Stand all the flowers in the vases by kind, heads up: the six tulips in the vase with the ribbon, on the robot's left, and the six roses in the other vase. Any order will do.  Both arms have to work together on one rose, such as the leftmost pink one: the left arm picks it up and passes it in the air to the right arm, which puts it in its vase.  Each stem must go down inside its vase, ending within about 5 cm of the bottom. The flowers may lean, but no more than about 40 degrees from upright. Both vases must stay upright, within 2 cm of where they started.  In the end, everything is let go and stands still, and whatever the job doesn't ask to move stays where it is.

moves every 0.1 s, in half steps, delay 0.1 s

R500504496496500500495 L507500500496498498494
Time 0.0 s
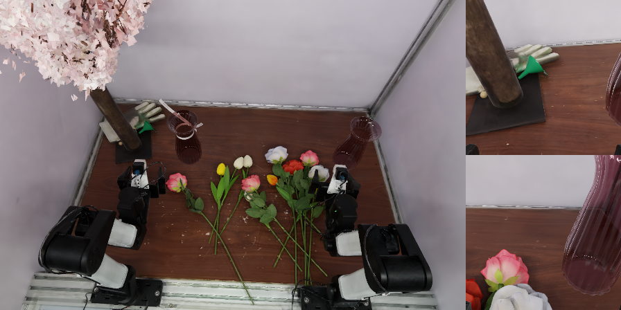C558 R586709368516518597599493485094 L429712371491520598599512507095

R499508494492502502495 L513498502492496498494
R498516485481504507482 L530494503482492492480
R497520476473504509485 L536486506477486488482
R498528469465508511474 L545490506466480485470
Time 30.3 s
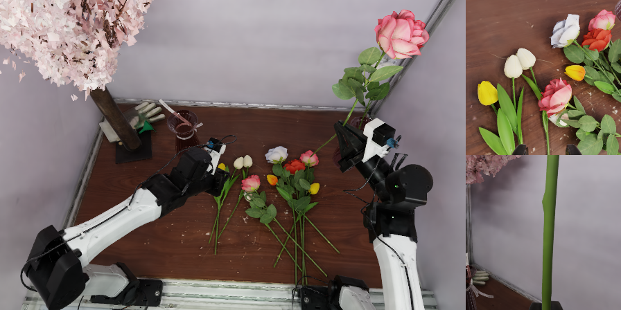C558 R565631359449482584586490550003 L496691357549566557585478452028

R579464507525518499498 L480544521475474520500
R549476504518510499498 L480532514481480516500
R549476504518510499498 L479532512481480516500
R558474503521514499498 L480532514481480518500
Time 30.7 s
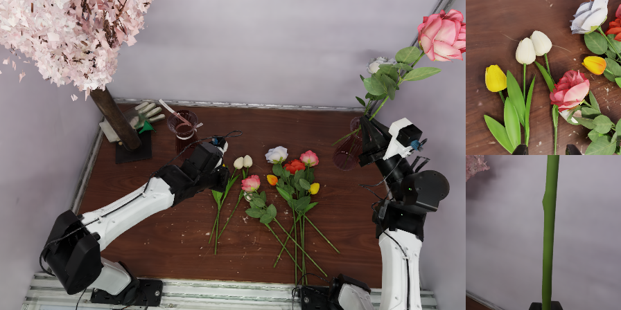C558 R578627360460474588591486538003 L496697360540575552590479462028

R577474508522520501498 L483538522479478519500
R554482505516514500498 L480530517484482516500
R554478505516514500498 L474536515481478518500
R560472504519516500498 L472538519477476520500
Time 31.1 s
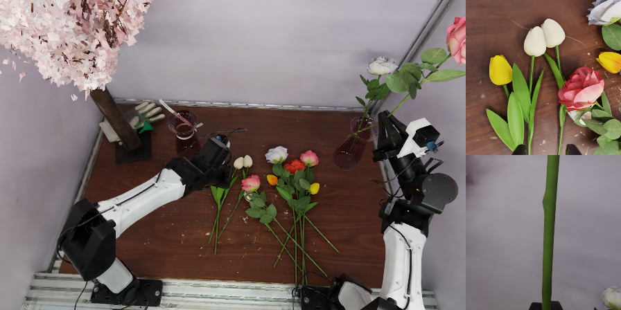C558 R589625362468467589595484528003 L496702362532582547593482469028

R567474507519518500498 L475538524477476520500
R557476506517516501498 L469548523473474525500
R539470500516512500498 L466550518471474526500
R530466496516510500498 L468544517473474525500
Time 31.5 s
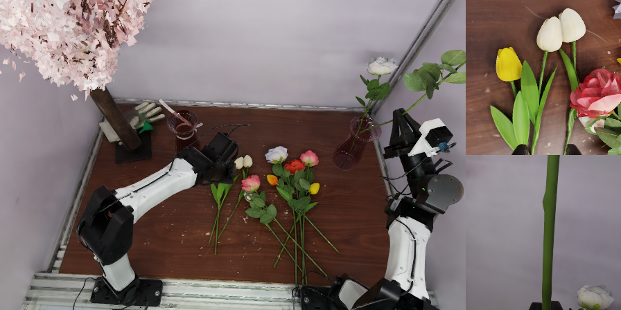C558 R598625364475463589597484520003 L497708366522589540597485479028

R520470495513508499498 L465542511477476523500
R512472497512506500498 L464534505478480522500
R508474498509504499498 L464528503482482520500
R508478498507504500498 L467524503483484519500
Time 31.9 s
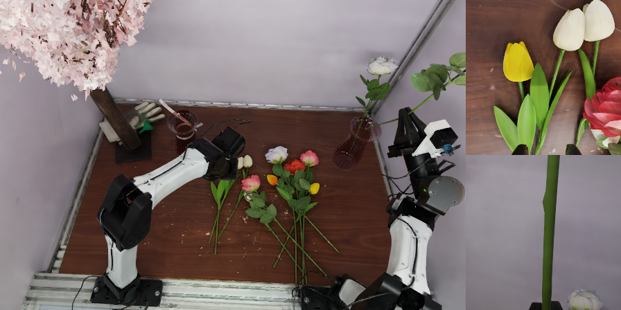C558 R600624363477460589597482518003 L496713369513594532599490488028

R509480499505504501498 L467524503485484518500
R509480499505504501498 L469520502489488516500
R507482500 L468520501490488518500
R504488500 L469520502490488518500
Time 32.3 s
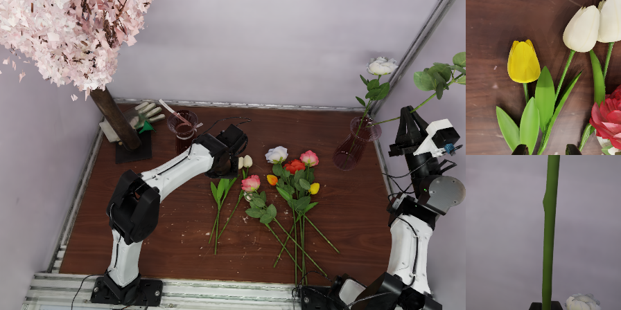C558 R600622363478458588597482516003 L496716370509596527600493493028

R503496501 L472516503491488517500
L470514501492490514500
L469510499494492513500
L471508498495494512500
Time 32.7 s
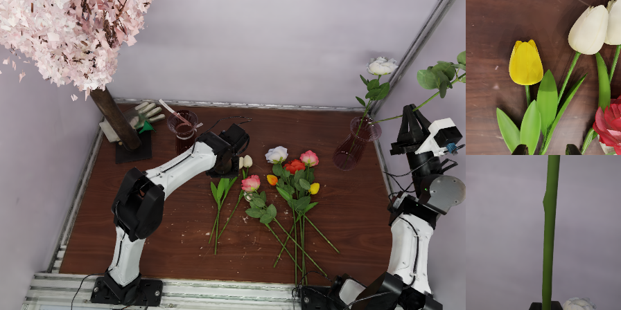C558 R601621363479457588597482515003 L496717371506597525600495495028

L474506499495494512500
L474508499495494512500
L477506500496494509500
L483504499498496508500
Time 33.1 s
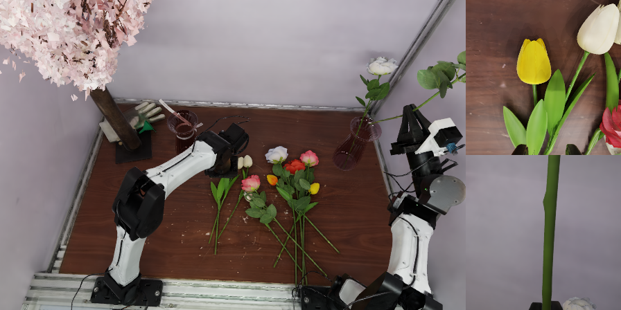C558 R601621363479457588597482515003 L494718371503597524600497497028

L492502498
hold
hold
hold
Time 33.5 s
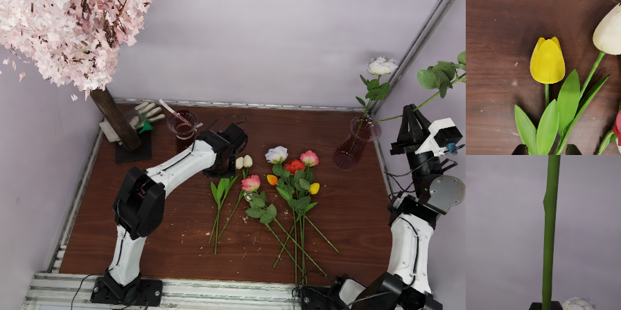C558 R601621363479457588597482515003 L492718371500597523600501499028

L504500500
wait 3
R503504510496500498498 L504510502496500498500
R507506519492500498498 L503522505492500498500
R513514546485498498498 L502548508480498498500
R517524569479498496498 L501570509468498498500
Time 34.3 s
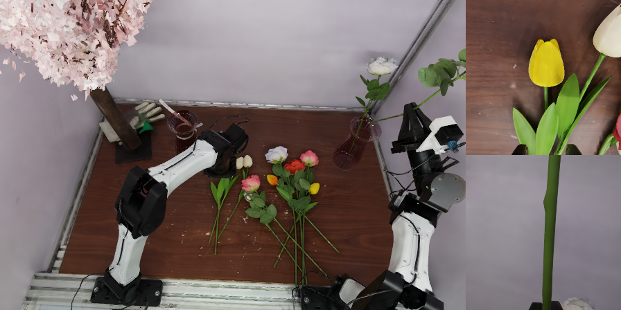C558 R602620365479458588597482515002 L493720372499598522600501499028

R521544578474498495498 L497584506466496497500
R516560579472496496498 L495588499467498496500
R509576558476494495498 L496572489476500495500
R501582541484494496498 L501554490485502495500
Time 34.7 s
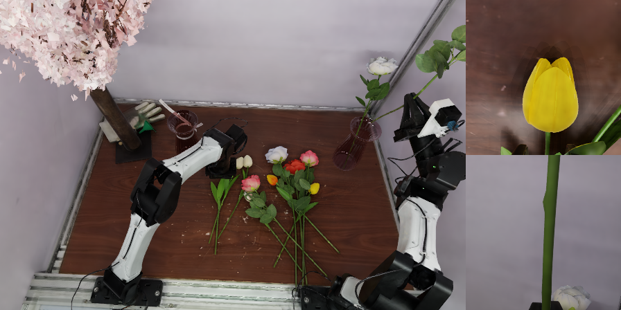C558 R607625376480467592597484516003 L492734375497600508600502502028

R495588526490494494498 L506532494492502495500
R489598521491494493498 L502524496494502494500
R488576514494494494498 L500520493495502496500
R487570517493492492498 L500516493495502496500
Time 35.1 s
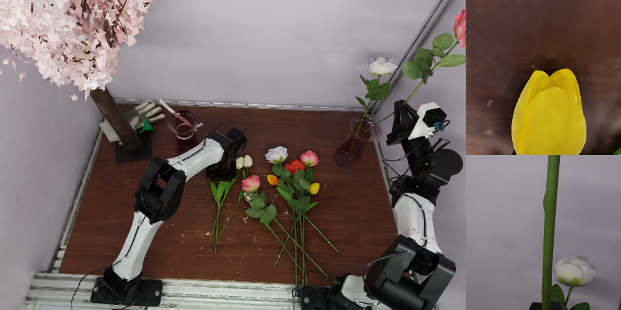C558 R609639382479475594597486518003 L493738375498600506600501502028

R487568522493492492498 L497514490494502497500
R484564521491492493498 L497512490494502497500
R487578533483490494498 L496512489494502497500
R488576542478488494498 L496512489495502499500
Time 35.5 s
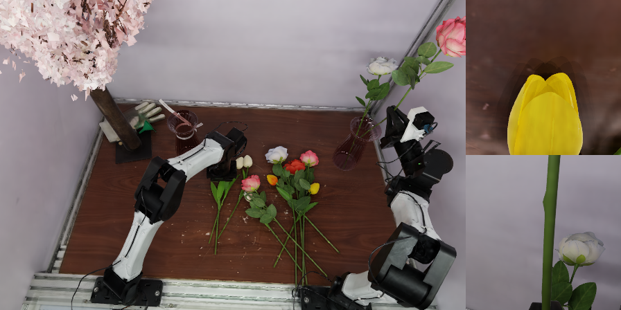C558 R609648386478479595597486519003 L493739375499600506600501502028

R489572544476488495498 L495510491
R490572550470486497498 L497506495497502499472
R490574550468486498498 L497506495497502499471
R491568543470486497498 L494506494497500502489
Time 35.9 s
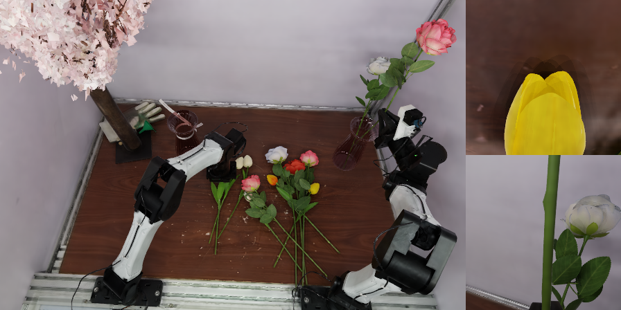C558 R610658393475490596596489524003 L493739374501600505600499501007

R489582541467484499498 L495504496
R490592538463484501498 L495504496
R488578530468484501498 L495504496
R486576520470486501498 L495492499
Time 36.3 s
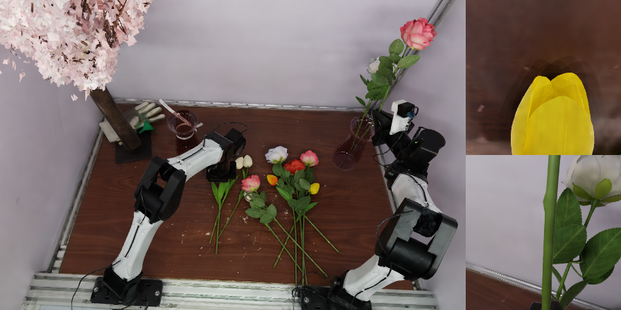C558 R612668401472505596596493529003 L493740374501600505600499501003

R485574514473486502498 L497478502
R485558509481486500498 L495450508498500501497
R482546506487486501498 L498422515503500501497
R481528500493488500498 L501418518
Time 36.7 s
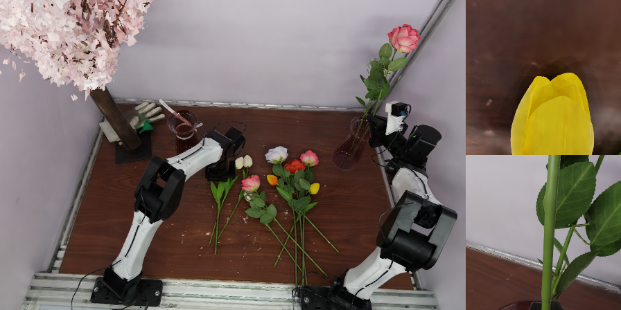C558 R612678403470517594595498531003 L492737374500600503600500501003

R480512498497488499527 L498410513511498498497
R480504498499490498527 L490402506516498500497
R481502500502490499519 L487390505521498499497
R485500490500490500500 L485364509533496497497
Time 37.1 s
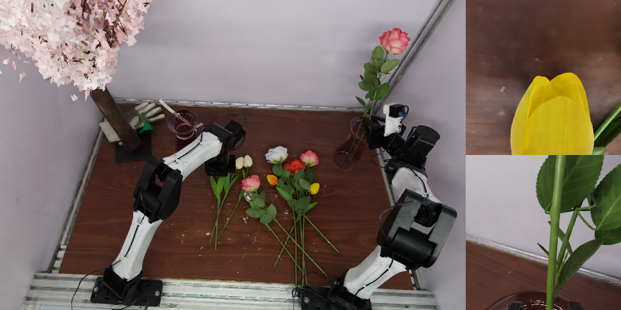C558 R612680403469519593595499532028 L492730376500600504600500501003

R488498484500490500500 L482354508541494494497
R493498476500492500500 L481362504542494496497
R496494458499492498500 L486368508545494494497
R496492442498494497500 L488372512548492495497
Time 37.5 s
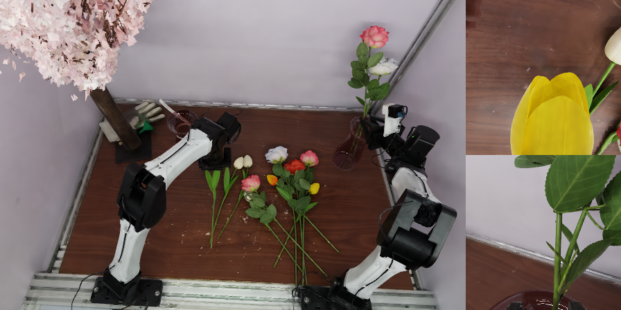C558 R611681403466519592594499534028 L488714375501599517600498502003

R495488429496494498500 L489378509548492495497
R474488425492492495500 L489372509550492494497
R456496426488490491500 L488366512551492493497
R445510426483490491500 L487368513550492491497
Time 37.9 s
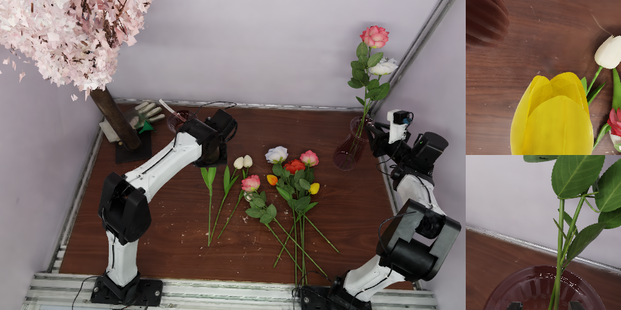C558 R612679394467522592594498534028 L485701374501595533600497503003

R434522428476490491500 L486366511550492491497
R423534432471490490500 L485368509550490491497
R416540436468492489500 L485368509550490491497
R416546433465494488500 L483366507550490491497
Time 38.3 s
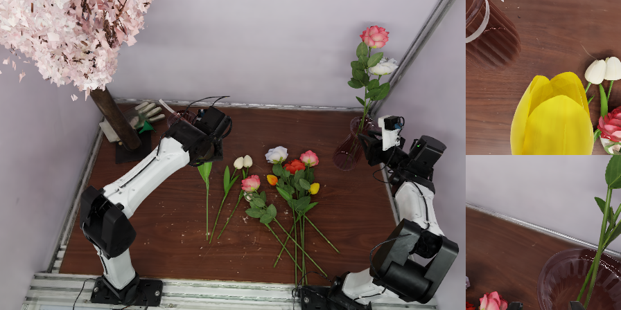C558 R603679386465532588592496539028 L483687374503587549600495504003

R421550430464496486500 L482364506550490491497
R426550430464498486500 L481362504550490491497
R428550429464498486500 L481362504552492490497
R429552428464498486500 L479362503552492490497
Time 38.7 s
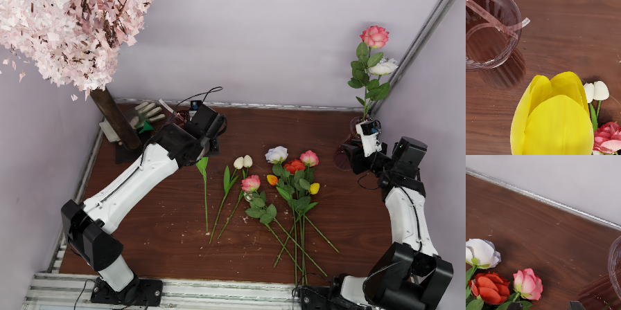C558 R589682378464546581590495543028 L480673373503577564599492506003

R430552430463498485500 L478360502553492492497
R432554429463498485500 L479356501553492492497
R435556429463500485500 L478354499552492490497
R439556429463502485500 L477356497552492490497
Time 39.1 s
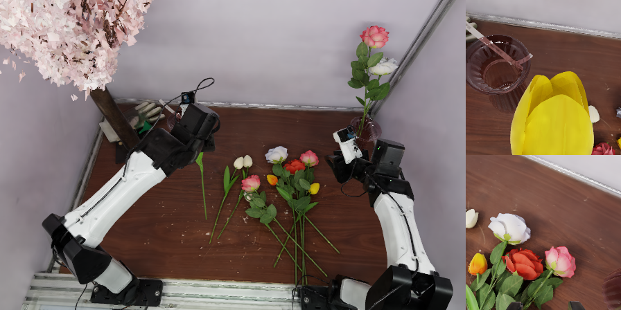C558 R576686370465560572588495547028 L478660373503564577599489506003

R444560429463502485500 L475354496554490489497
R448564431463504485500 L476350495554492489497
R451566434463504485500 L475352496553492487497
R451568434465504484500 L479358503553492487497
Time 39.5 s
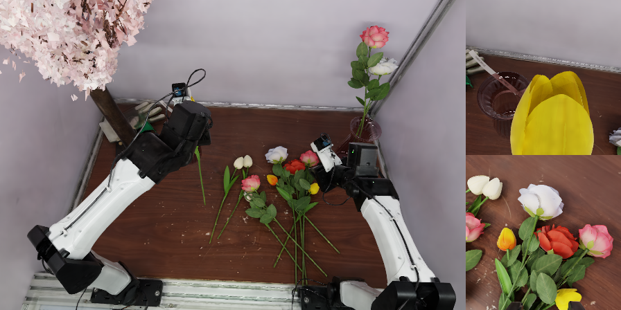C558 R565693362468573560586495551028 L475646373502549587599487505003

R452568435465504484500 L483360507553492487497
R453572437465506484500 L486362511552492486497
R457574439463506485500 L492368518552492486497
R457578439462506483500 L495368524554492485497
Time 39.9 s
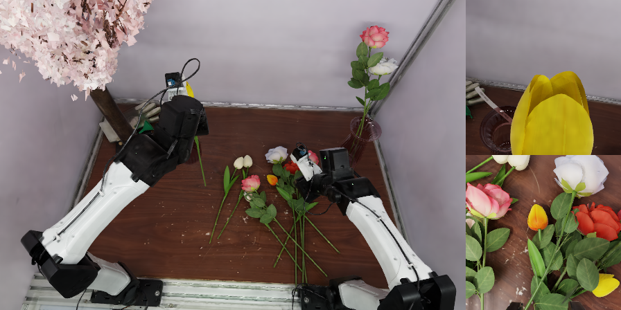C558 R554700354473583548584496555028 L475635376501534594599485504003

R461574442465506484500 L499374526554492485497
R477554453474508488500 L497398518543492486497
R484542461477508488500 L496412521537492488497
R484536465479508489500 L495418519532492488497
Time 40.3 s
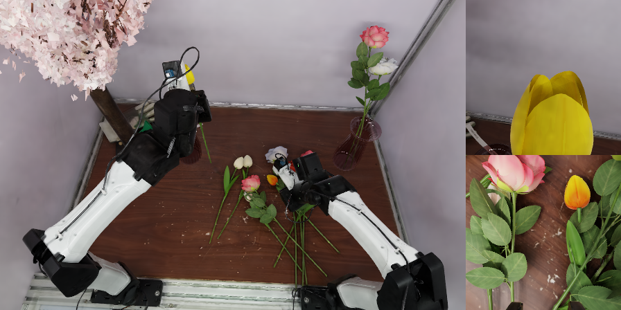C558 R546709347478591535583498556028 L476624380501516599598482502003

R480536466479504489500 L492420518532494488497
R480528470483504491500 L491418512531494486497
R487520478487504494500 L489416504531496486497
R491514480490504494500 L491420501529496485497
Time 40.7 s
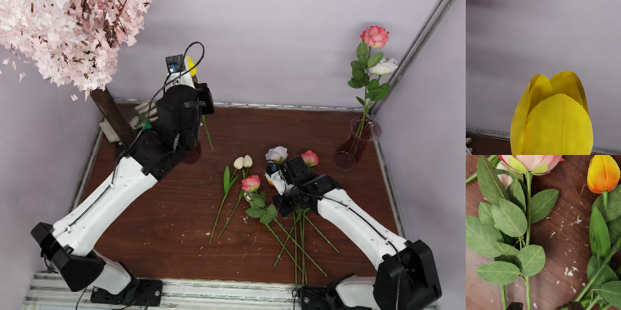C558 R541714343483595527583499556028 L477621385499509600598482502003

R493514483490504494500 L490426499525496487497
R494512482490502494500 L491432501523496488497
R493514483491502496500 L490432499522496487497
R493514481491502496500 L489428497524496486497
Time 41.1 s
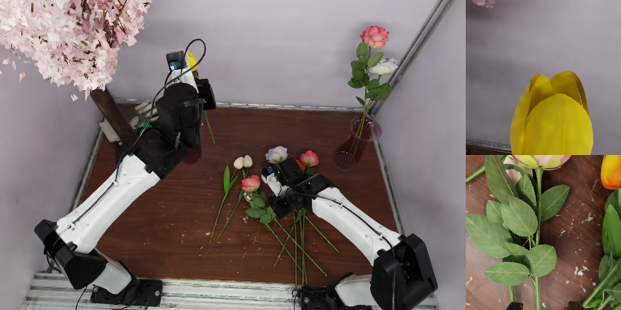C558 R539715342484596524583500556028 L478619386499504600598482502003

R494512482491502496500 L487426494524496486497
R500510484492502495500 L486428492522498487497
R503506489495502496500 L484432489520498486497
R506504490 L486436488518498487497
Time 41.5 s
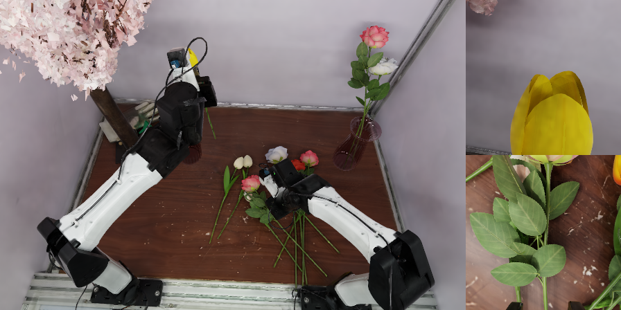C558 R538717341485596522583500556028 L478617388499501600598481502003

R506504490 L487438487516498488497
R506504490 L487440487516498488497
R504504491 L490448487513498487497
R503502494 L492468491509498492497
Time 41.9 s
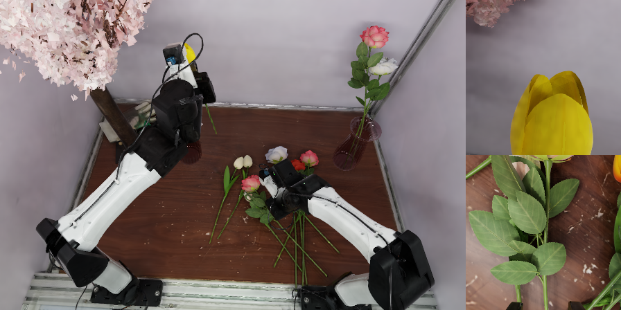C558 R538717340486597521583500556028 L477613387498496600598478501003

R502502496 L494484494504500495497
L497492495
L499496494
L499496494
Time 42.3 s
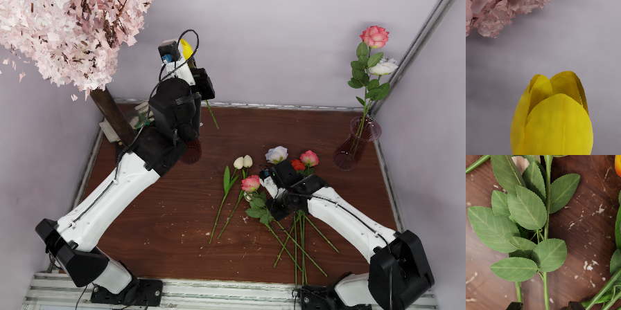C558 R538717339486597521583500555028 L477610387497494600597476501003

L499496494
L497496495
L498496497
L500496496
L498498497
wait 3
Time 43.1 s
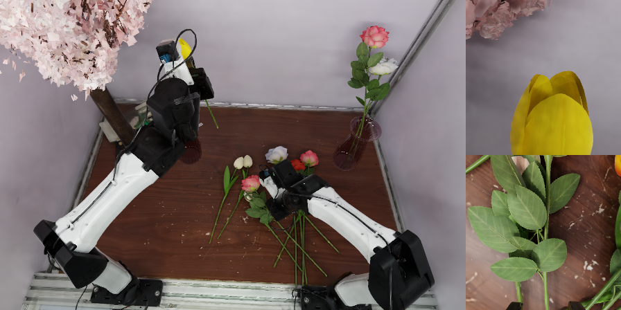C558 R538717339487597521583500555028 L476609386497493600597475501003

L501504502
L503504501
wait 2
R500512500 L494504510499498505497
R499524503 L488506519499496510497
R496554505 L473508541499492522497
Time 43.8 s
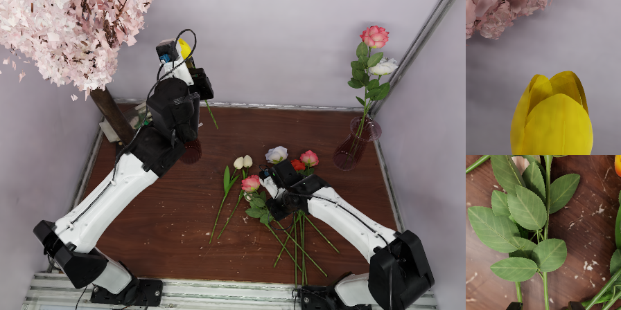C558 R538717340486597521583500555028 L476609386497494600597476501003

R495580508 L462512562498490532497
R495570508 L474516557497494530497
R490568515 L480532565494496534497
R484566524508498505500 L482542569495496538497
